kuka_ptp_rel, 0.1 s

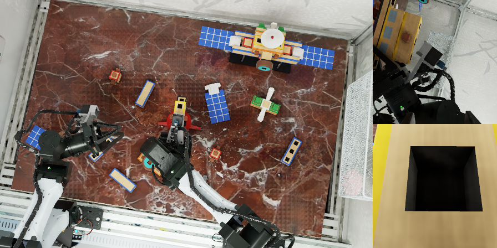R joints 57 105 70 -27 36 46, 315 -4 107, 70 1 -71, 2 -100 1, 47. L joints 1 61 24 29 65 -102, 270 158 238, 44 -90 -5, 30 10 95, 39. Camera 126 -62 1361, 17 3 -98, 15 -99 0

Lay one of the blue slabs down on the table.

R: PTP_REL {A1 0.99, A2 -1.44, A3 0.51, A4 -2.29, A5 0.27, A6 1.00}
R: GRIP(47.2)
L: GRIP(38.6)
